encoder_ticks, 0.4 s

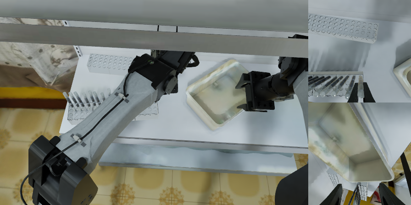R joints -11 119 109 -70 -21 74, 446 -256 142, 24 32 -91, -96 -7 -28, 59. L joints -33 128 121 -58 -22 -35, 479 -2 152, 53 10 -84, 14 -99 -3, 9. Camera 120 -18 711, 46 3 -89, 6 -100 0
1924,3402,3292,1257,1807,2892,59,1677,3499,3421,1388,1799,1649,9

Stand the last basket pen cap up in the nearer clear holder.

1924,3402,3292,1257,1807,2892,60,1677,3509,3414,1388,1797,1636,2
